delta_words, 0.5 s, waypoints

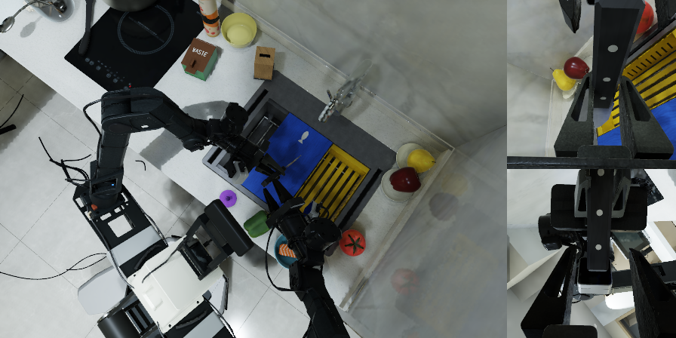R 43 878 123, -45 21 87, -47 77 -44, 39. L 64 911 168, 83 20 -52, -46 78 -43, 17. Camera 1320, 0 98 19, 100 0 0

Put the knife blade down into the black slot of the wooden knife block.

R right 57 up 10 near 109 tipaway 2 ccw 2 tipright 29 open 1 L left 5 up 14 away 90 tipnear 12 ccw 30 tipleft 8 close 17
